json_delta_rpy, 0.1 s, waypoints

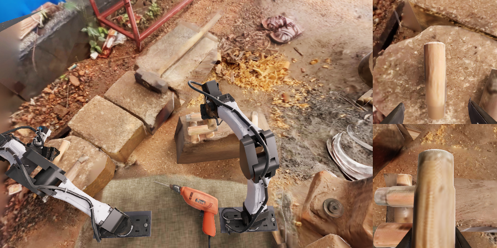R 452 -123 419, 41 3 -91, 8 -100 0, 40. L 329 618 337, 41 -12 -91, -23 -97 2, 70. Camera -87 -8 1310, 48 -1 -88, -4 -100 -1

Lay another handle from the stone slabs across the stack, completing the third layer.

{"right": {"position": {"x": -2.1, "y": 0.3, "z": -8.6}, "rotation": {"roll": 0.2, "pitch": -0.4, "yaw": -0.1}, "grip": 0.00}, "left": {"position": {"x": 2.4, "y": -2.0, "z": -9.1}, "rotation": {"roll": 0.1, "pitch": -0.6, "yaw": -0.5}}}
